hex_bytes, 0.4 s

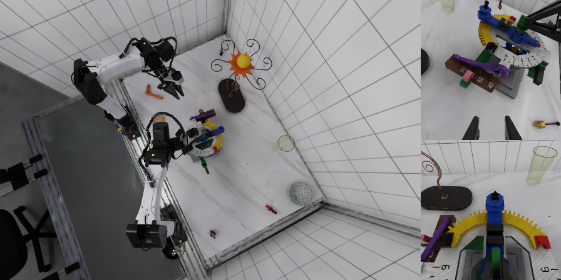R -52 767 148, 80 49 35, 40 0 -92, 8. L -146 768 347, 56 51 -65, -64 -24 -73, 25. Camera 976, 0 98 17, 100 0 0

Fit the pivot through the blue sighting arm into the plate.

79680D83B8068017E3FFF800800800800800800C0B
